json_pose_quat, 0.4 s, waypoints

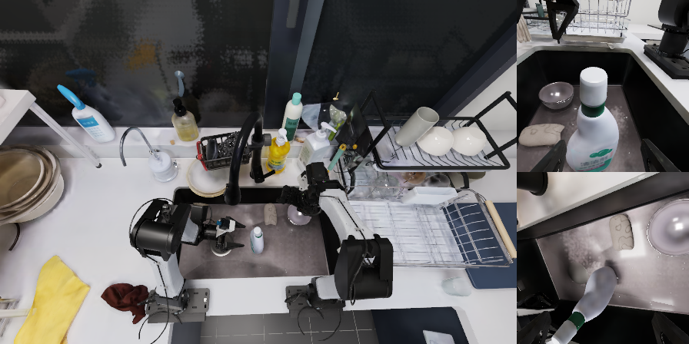R 310 -159 282, 18 37 -91, -25 -88 -41, 94. L 210 24 215, -8 -98 -20, -100 7 6, 71. Camera -3 4 1079, 50 -5 -87, -3 -100 4
{"right": {"position": [0.310, -0.159, 0.282], "rotation": [0.203, -0.966, 0.145, -0.065], "gripper": 0.094}, "left": {"position": [0.210, 0.024, 0.215], "rotation": [0.479, 0.542, -0.552, 0.416], "gripper": 0.071}}

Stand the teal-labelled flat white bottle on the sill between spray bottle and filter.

{"right": {"position": [0.307, -0.165, 0.286], "rotation": [0.182, -0.973, 0.110, -0.089], "gripper": 0.095}, "left": {"position": [0.217, 0.010, 0.219], "rotation": [0.476, 0.525, -0.557, 0.433], "gripper": 0.070}}
